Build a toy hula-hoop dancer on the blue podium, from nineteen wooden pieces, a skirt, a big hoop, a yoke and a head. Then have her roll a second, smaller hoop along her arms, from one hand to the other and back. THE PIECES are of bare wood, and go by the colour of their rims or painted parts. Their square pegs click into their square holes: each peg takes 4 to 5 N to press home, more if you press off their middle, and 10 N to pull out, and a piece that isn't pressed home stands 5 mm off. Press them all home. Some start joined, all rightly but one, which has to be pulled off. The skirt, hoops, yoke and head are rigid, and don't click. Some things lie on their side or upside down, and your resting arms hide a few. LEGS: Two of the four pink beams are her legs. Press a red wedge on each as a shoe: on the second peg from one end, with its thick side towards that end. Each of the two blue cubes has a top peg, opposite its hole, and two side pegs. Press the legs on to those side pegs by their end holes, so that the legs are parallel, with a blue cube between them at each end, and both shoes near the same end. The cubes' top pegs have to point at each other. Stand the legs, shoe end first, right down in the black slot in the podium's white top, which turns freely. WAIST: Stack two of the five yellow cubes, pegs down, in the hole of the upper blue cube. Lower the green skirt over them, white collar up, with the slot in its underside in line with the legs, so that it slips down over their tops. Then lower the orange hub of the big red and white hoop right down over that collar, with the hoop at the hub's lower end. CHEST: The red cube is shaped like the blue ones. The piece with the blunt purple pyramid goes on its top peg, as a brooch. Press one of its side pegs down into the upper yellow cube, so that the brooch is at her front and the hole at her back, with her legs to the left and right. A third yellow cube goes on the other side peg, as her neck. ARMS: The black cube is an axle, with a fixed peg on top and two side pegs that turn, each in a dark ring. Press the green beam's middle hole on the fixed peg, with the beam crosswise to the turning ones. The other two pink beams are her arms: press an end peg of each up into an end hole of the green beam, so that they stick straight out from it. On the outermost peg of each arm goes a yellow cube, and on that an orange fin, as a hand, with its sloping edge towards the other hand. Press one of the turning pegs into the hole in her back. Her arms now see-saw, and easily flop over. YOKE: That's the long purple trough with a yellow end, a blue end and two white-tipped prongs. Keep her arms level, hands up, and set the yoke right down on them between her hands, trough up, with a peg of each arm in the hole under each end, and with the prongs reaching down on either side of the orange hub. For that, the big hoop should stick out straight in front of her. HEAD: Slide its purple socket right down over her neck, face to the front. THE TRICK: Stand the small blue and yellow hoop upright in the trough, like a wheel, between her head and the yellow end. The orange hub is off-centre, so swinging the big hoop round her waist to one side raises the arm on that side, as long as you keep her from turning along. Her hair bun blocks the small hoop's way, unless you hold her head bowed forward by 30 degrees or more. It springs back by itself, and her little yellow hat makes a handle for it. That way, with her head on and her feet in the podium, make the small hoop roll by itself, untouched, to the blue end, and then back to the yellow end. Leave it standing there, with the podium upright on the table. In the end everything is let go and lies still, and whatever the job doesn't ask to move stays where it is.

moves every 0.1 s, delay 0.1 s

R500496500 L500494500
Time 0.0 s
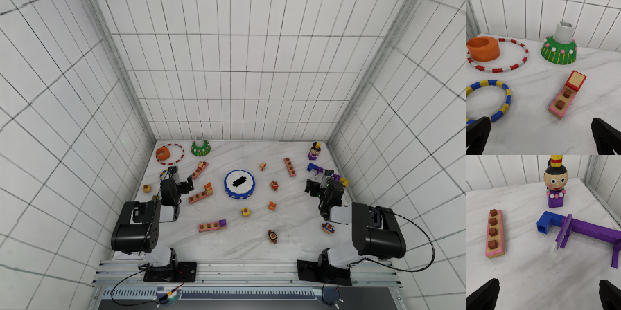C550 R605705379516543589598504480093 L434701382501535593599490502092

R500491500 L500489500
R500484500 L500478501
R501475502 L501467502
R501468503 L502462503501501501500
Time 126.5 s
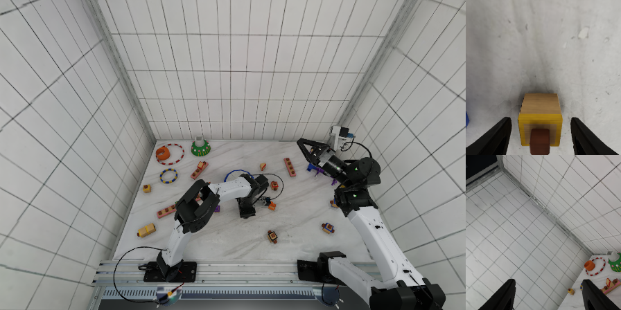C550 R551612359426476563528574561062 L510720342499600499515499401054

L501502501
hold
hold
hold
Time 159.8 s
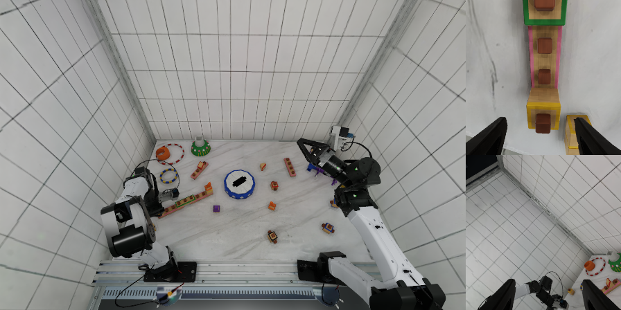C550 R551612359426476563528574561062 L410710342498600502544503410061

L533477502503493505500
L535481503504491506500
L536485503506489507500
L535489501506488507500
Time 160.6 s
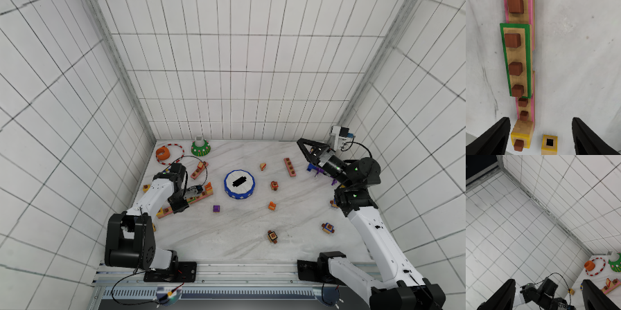C550 R551612359426476563528574561062 L435704344491599510547513413056

L536491509514486503500
L537491510514486502500
L523491509512487501500
L524492510512487500500
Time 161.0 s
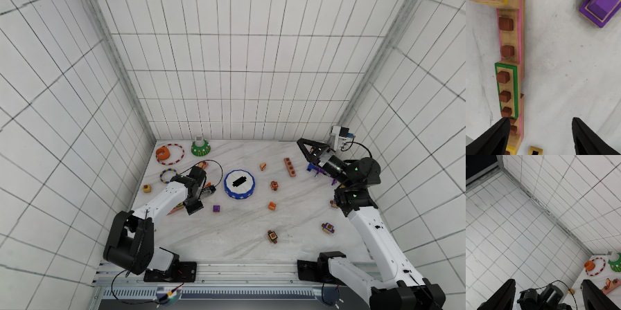C550 R551612359426476563528574561062 L451704344489598519552522417056

L528493511513488500500
L525493511511490500500
L531494511512490498500
L533492513513489497500
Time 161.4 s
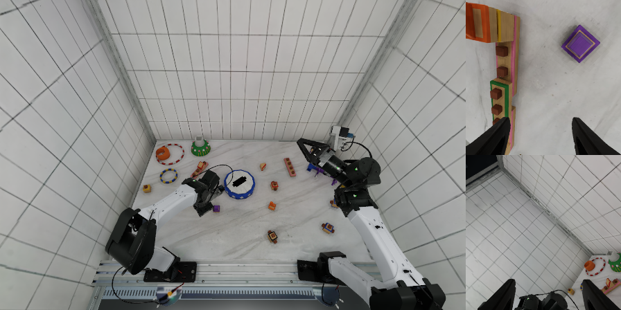C550 R551612359426476563528574561062 L461704344488596525557527422056

L532490514514489497500
L538489515515490495500
L540488517516489494500
L541488517516490493500
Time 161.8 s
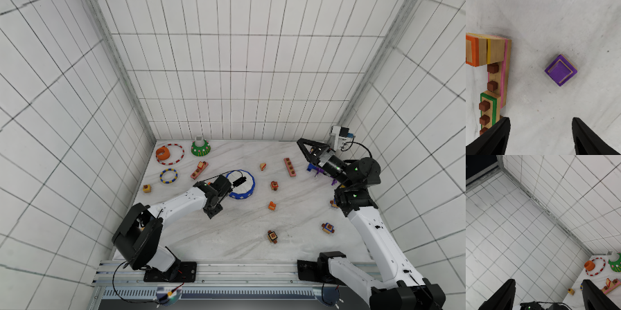C550 R551612359426476563528574561062 L471706344489594531561531427056

L544488516516490491500
L544488515516489490500
L545488515516489490500
L548488514515490488500
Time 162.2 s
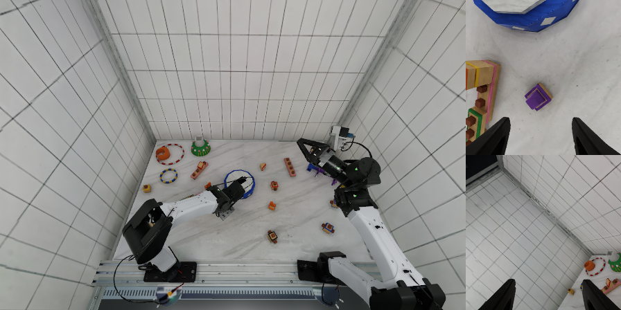C550 R551612359426476563528574561062 L484707344493592540566534433056

L548488514515490487500
L547487513515490486500
L549488513514490485500
L550488512514490484500
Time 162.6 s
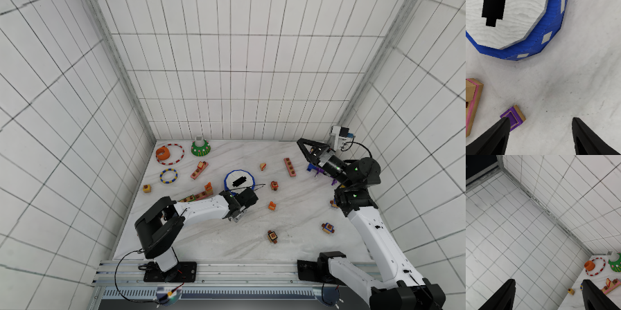C550 R551612359426476563528574561062 L496708343499589546572533438056

L550488512513490484500
L551488510513491482500
L552488509512491481500
L551488509511491481500
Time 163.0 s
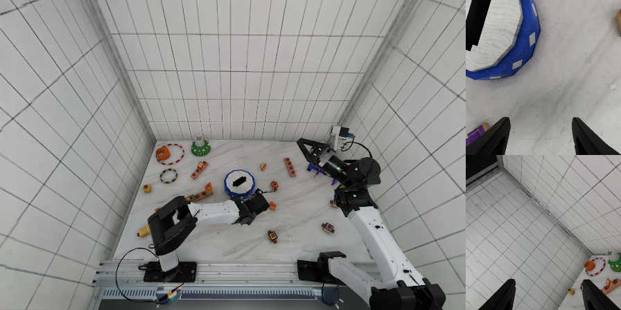C550 R551612359426476563528574561062 L512710342509585553579527444056

L553489508510492480500
L553490508510492479500
L549490508509492480500
L545491509508493482500
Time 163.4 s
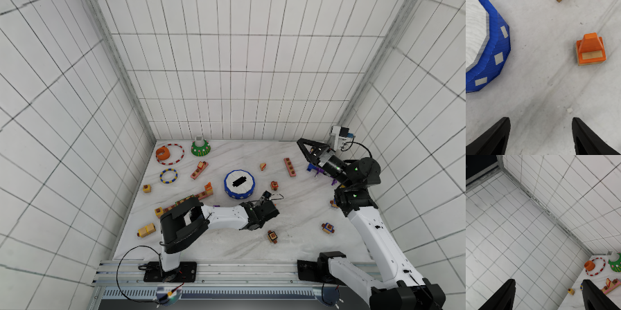C550 R551612359426476563528574561062 L525713340519580556584517448056

L540490511507493483500
L535490512506494485500
L529489511506494487500
L525490513506495490500
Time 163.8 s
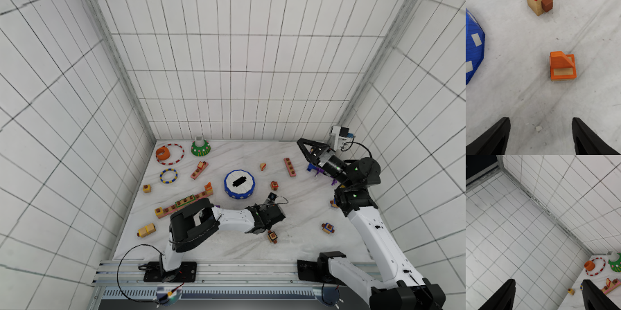C550 R551612359426476563528574561062 L534715340526577558587508451056

L521491513505496491500
L519491514505496492500
L516491514505496493500
L516491515505496494500
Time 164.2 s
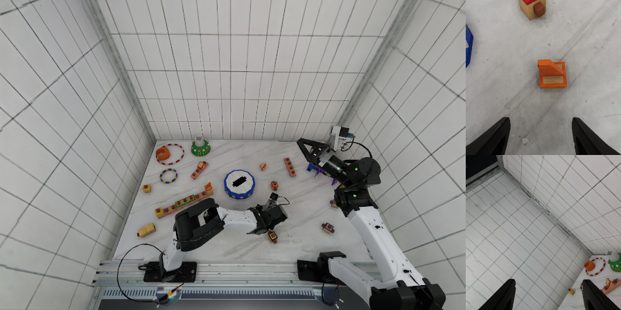C550 R551612359426476563528574561062 L538717341529575559588504452056

L515491515505496494500
L514492515505497495500
L512491514505497495500
L511489512504497496500
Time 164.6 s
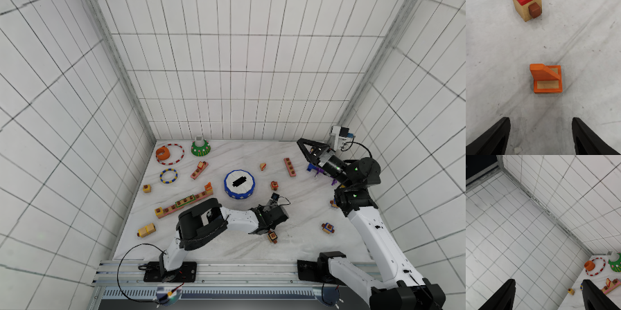C550 R551612359426476563528574561062 L540718342530575560588503452056

L510487512504497496500
L509486512504497496500
L508488511504497496500
L507489511504497497500
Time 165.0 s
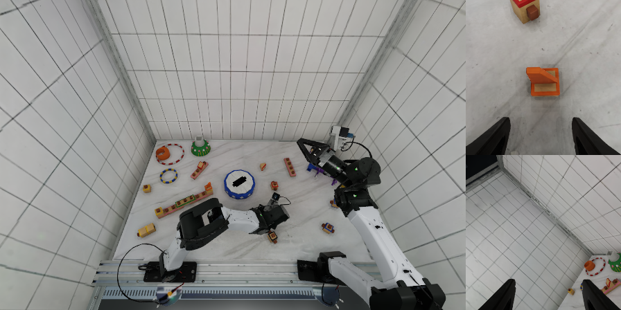C550 R551612359426476563528574561062 L541718342530574560588502452056

L507489511504497497500
L507489511504497497500
L507489511504497497500
L507489511504497497500
L505490510504497497500
L502493508503497498500
L500497505
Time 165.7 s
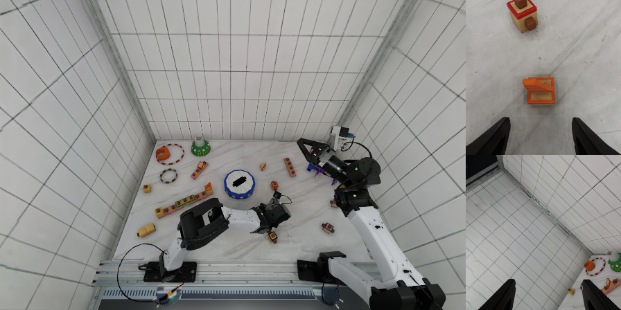C550 R551612359426476563528574561062 L543716343532572562588501453056

L499498504
L499498504
L499498504
L499498504
L499498503
L499499503
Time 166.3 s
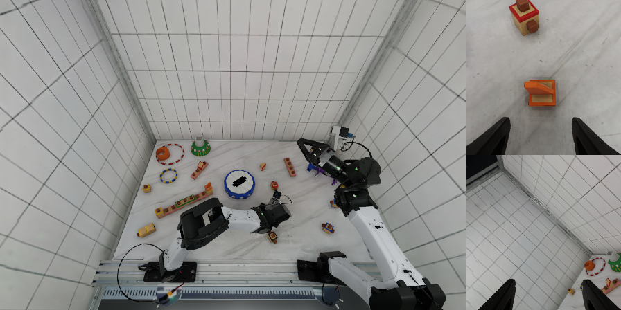C550 R551612359426476563528574561062 L543716344531572562589501454056

L500499502
hold
hold
hold
hold
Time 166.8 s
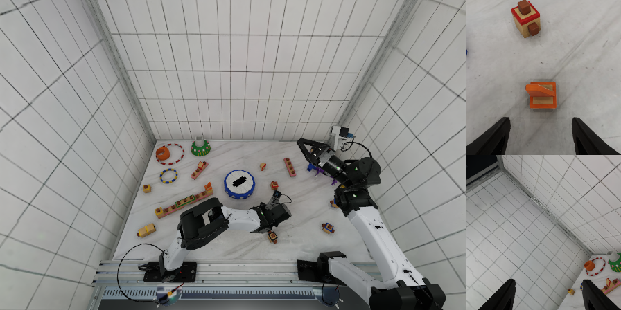C550 R551612359426476563528574561062 L543715344531571563589501455056

hold
L502505506
L504509510
L504509509
L504509508
L506506507
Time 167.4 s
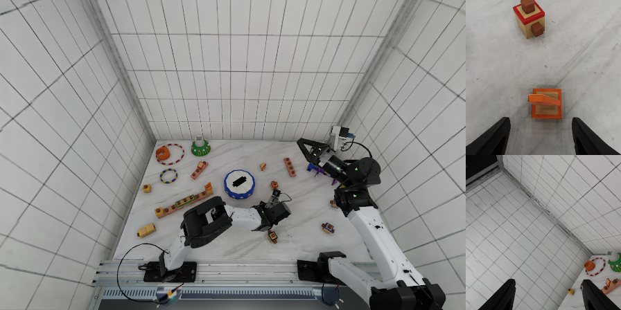C550 R551612359426476563528574561062 L543718347529571564590502457056

L508505507500502498500
L506504505
L505505503
L507505503500503500500
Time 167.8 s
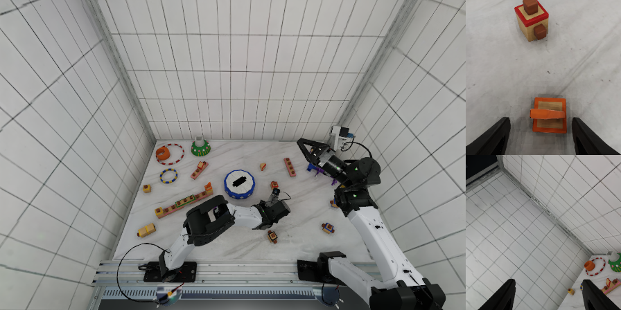C550 R551612359426476563528574561062 L544720350529571565591501458056

L507504501500503500500
L506505501499503500500
L505505502499503500500
L505504501499504500500
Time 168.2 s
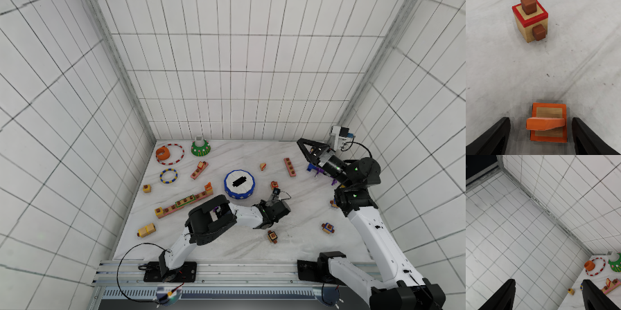C550 R551612359426476563528574561062 L545721351529570565591501458056

L505503500499504500500
L504502497499504500500
L504501496499504500500
L504502496499504500500
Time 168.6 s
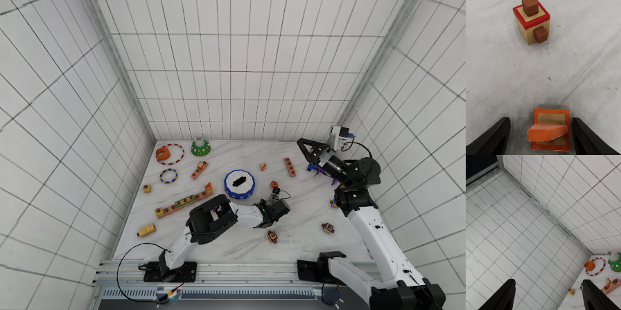C550 R551612359426476563528574561062 L545722353529570565591501459056

L504502496499504501500
L504502496499504501500
L504502496499504501500
L503502496499504501500
L503502496499504501500
L503502496499504501500
L503502496499504501500
L503502496499504501500
L503502496499503500500
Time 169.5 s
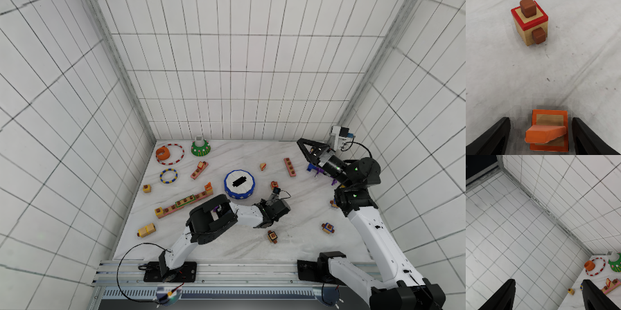C550 R551612359426476563528574561062 L545722353530570565591501458056

L502502496
L501502497
L501502497
L500502497
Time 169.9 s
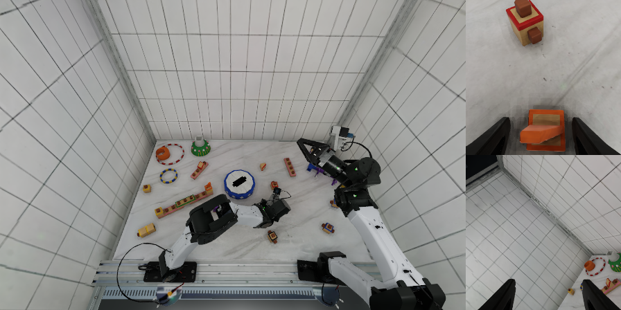C550 R551612359426476563528574561062 L546722352531570564590501456056

L500502497
L500502497
L500502497
L500502497
L500502497
L499502497
L499502498
L500502497499501501460
L500502496499501501460
L500502496499501501463
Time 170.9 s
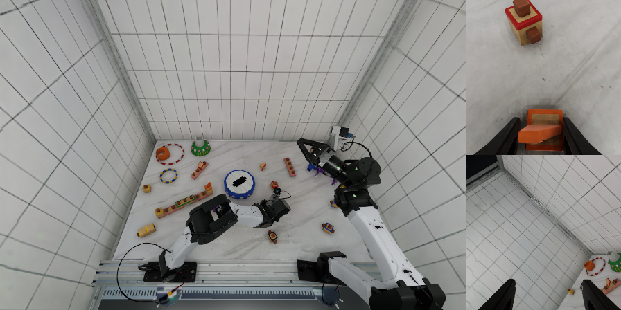C550 R551612359426476563528574561062 L546722352531570564590500456034

L499502497499500501470
L499502498500500501470
L499501498500500501470
L499501498
L498501499
L498501499
L498501499
L498501499
L498501499
L498501499
L498501499
L498501499
L498494499
L498487499
L496476502
L494465504500499501490
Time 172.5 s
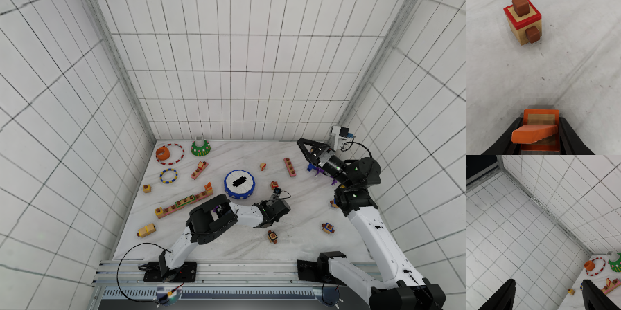C550 R551612359426476563528574561062 L546722352531571563590500456031

L489455510500498500490
L488446515501497497490
L480446523501495496490
L472452528501494496490
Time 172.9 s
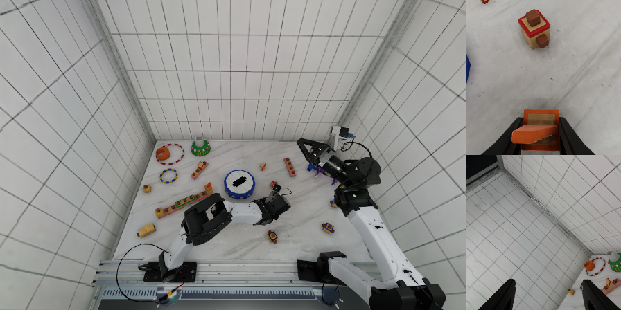C550 R551612359426476563528574561062 L542715353528573563590503457031

L473462525501495497490
L471467522500495498490
L468472519500496498490
L465474518499496499490
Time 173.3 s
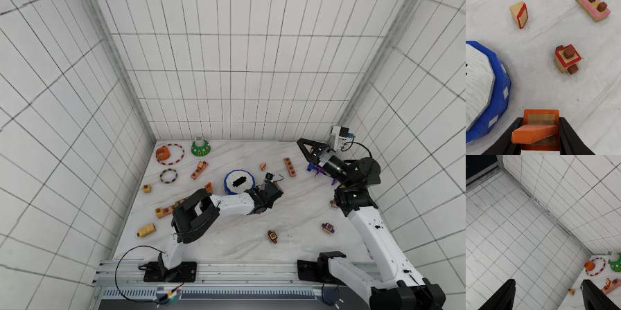C550 R551612359426476563528574561062 L534706361524572565593502463031

L461474519500495499490
L461474519500495498490
L461476516500495498490
L460476514500495498490
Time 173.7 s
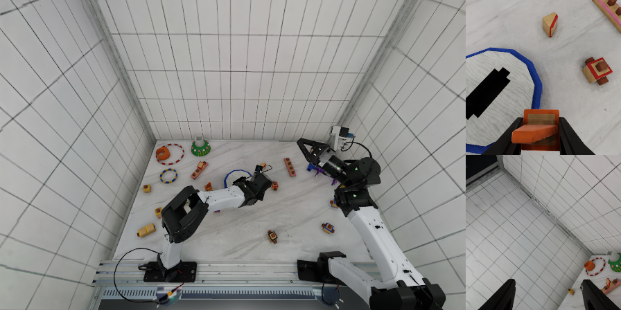C550 R551612359426476563528574561062 L522701368519572566595502470031

L460476513500495498490
L461477512500496498490
L459477511500495498490
L458479509500495498490
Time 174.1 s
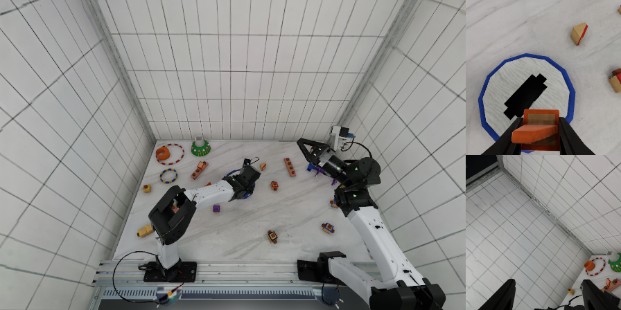C550 R551612359426476563528574561062 L510696374515573567597502477031

L458480508501495498490
L457480506501495498490
L457481505501495498490
L458481504501495498490
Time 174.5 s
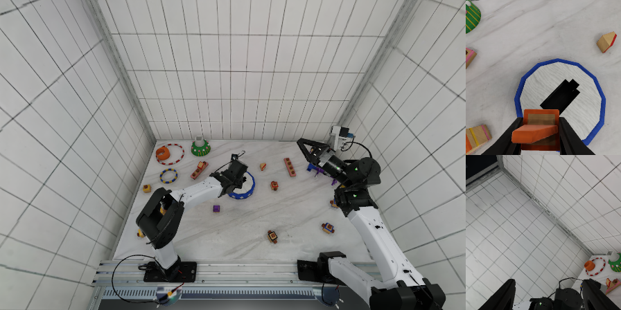C550 R551612359426476563528574561062 L496693377509573568599502484031

L458482502501495498490
L457483500501495498490
L458484498501495498490
L457485496501495498490
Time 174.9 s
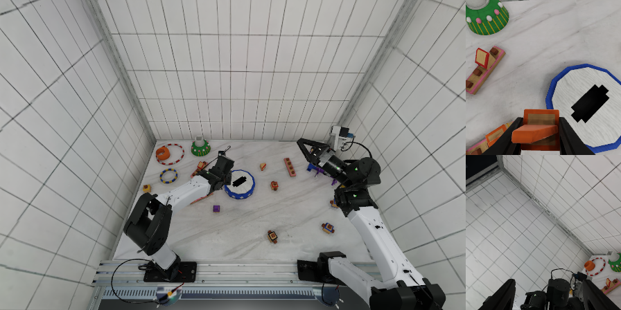C550 R551612359426476563528574561062 L482690379504573568600502492031

L457486495501495498490
L458487494501495498490
L458488492501495498490
L458489490501495498490
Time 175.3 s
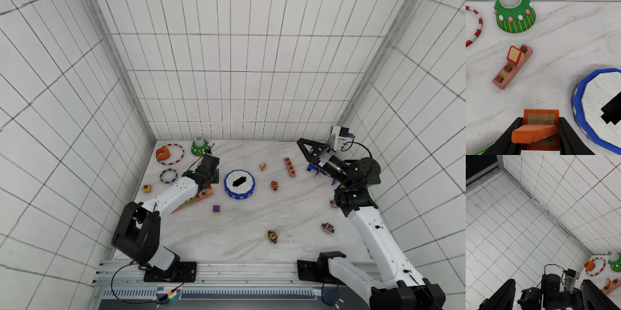C550 R551612359426476563528574561062 L468687378499573568600502500031

L460490488501495498490
L460491486502494498490
L460492485502494499490
L461494484502494499490
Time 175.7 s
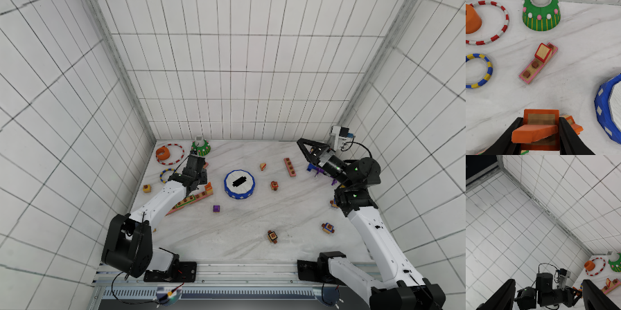C550 R551612359426476563528574561062 L454686375494573568600501508031

L461494483502494499490
L462496481502494499490
L464496480502494498490
L465498478502494499490
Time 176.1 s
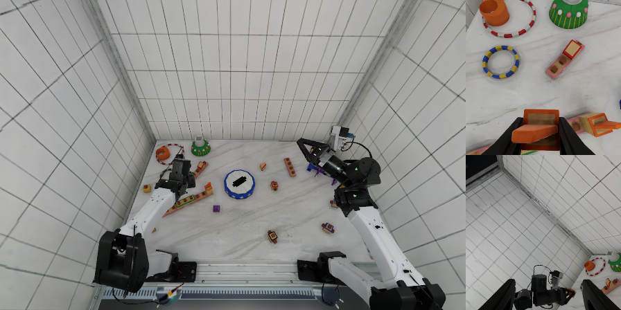C550 R551612359426476563528574561062 L441686370487573567598502518031

L466500476502494499490
L468501476502494499490
L469503474502494499490
L470504474503494499490
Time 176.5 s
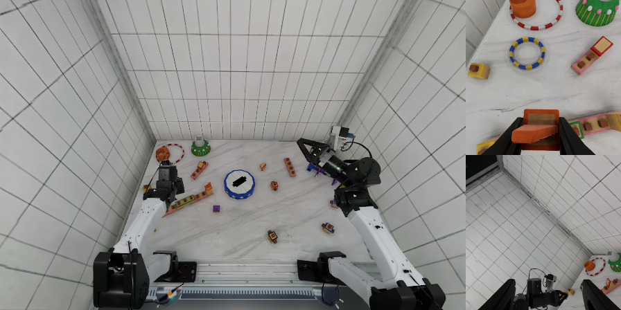C550 R551612359426476563528574561062 L428687363480573566596502527031

L471505473503494499490
L473508473503494500490
L476510474503494500490
L480510476503495500490
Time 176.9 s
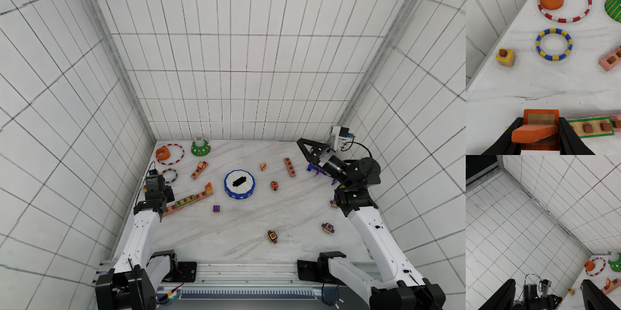C550 R551612359426476563528574561062 L418691354473573563593502537031

L484510482504496500490
L488508487505497500490
L491508491505498500490
L493504495506499500490
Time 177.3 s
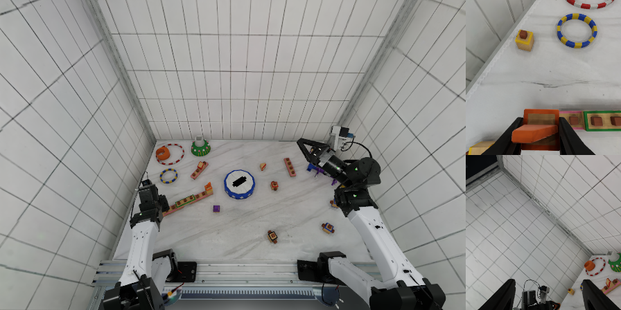C550 R551612359426476563528574561062 L412697346469574560590503543031

L495501500506499501490
L497500503506500501490
L498500504506500501490
L497501503506500501490
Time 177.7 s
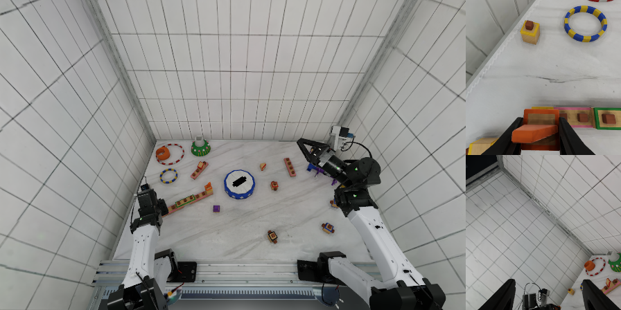C550 R551612359426476563528574561062 L411701344468574559589502545031

L497500503506500501490
L497499503506500501490
L498498505506500501490
L498496505506500501490
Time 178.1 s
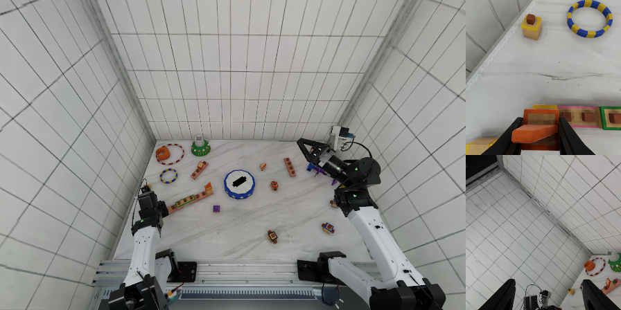C550 R551612359426476563528574561062 L410703343467574559589503546031

L498494505506501501490
L499493505506501500490
L499493505505501500490
L499493505505501500490
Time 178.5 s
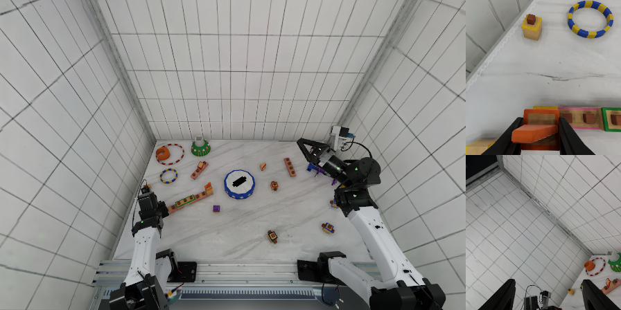C550 R551612359426476563528574561062 L410704343467573560589502546031

L499493505505500500490
L499493505505500500490
L499493505505500500490
L499493505505500500490
L499493504505500500490
L499493504505500500490
L500494504504500500490
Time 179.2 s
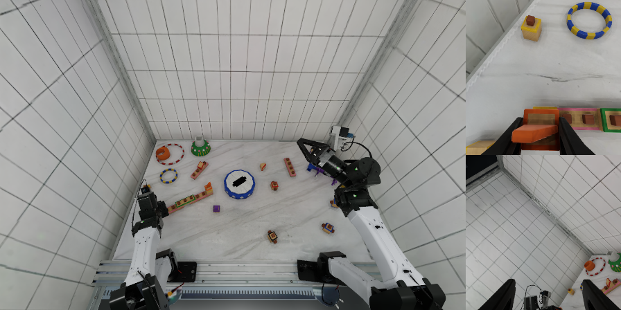C550 R551612359426476563528574561062 L410704343468573560589502545031

L500495503504500500490
L500496503503500500490
L500496503503500500490
L500496503503500500490
L500496503503500500490
L500496503503500500490
L500496502503500500490
L500497502
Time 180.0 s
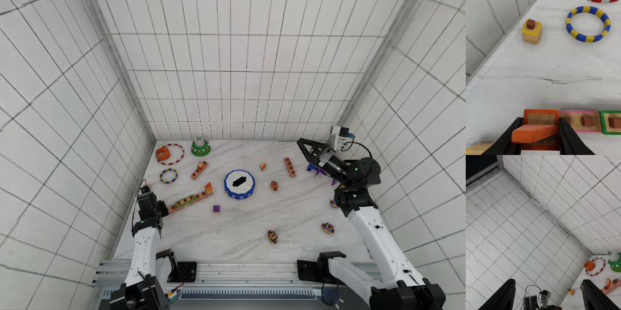C550 R551612359426476563528574561062 L410703344467572562589502546031

hold
hold
hold
hold
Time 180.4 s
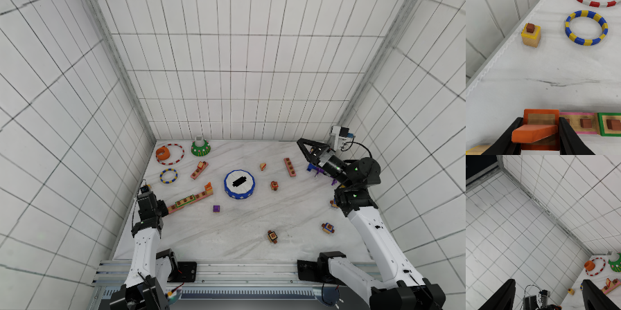C550 R551612359426476563528574561062 L410702344467571563589501545031

L501504500
L501507500
L502509500
L502508501
L501505502
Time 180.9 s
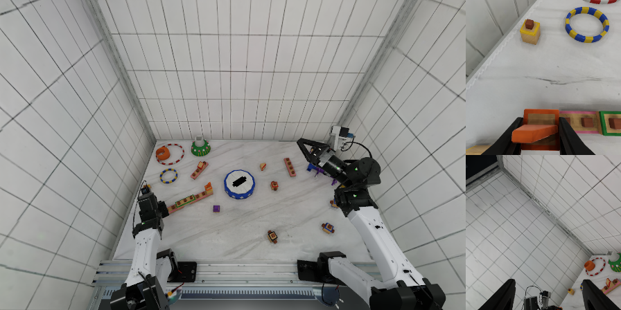C550 R551612359426476563528574561062 L410704344467571563589501545031

L500504502
L500503502
L501503501
L501503501
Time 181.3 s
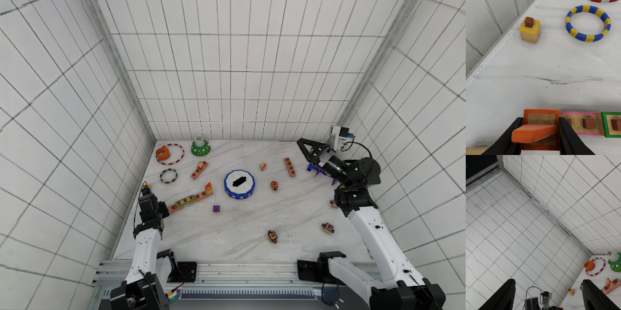C550 R551612359426476563528574561062 L410705344467571563589501546031

L501502501
L501503501
L501503500
L501503500
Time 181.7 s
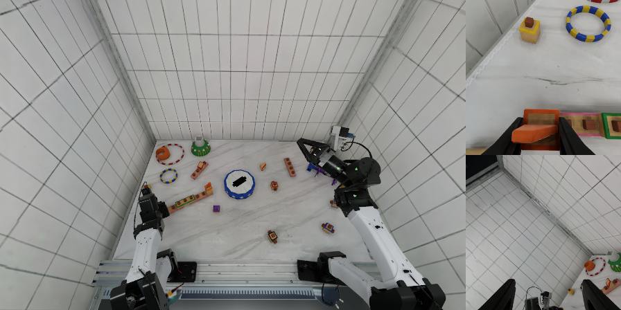C550 R551612359426476563528574561062 L410706344467570563589501546031

L501502500
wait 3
L501502500
hold
hold
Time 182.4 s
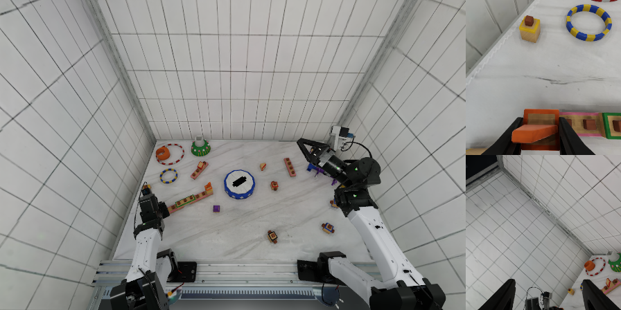C550 R551612359426476563528574561062 L410706344467570563589500546031

hold
hold
L501502500
L501503500
L500503500
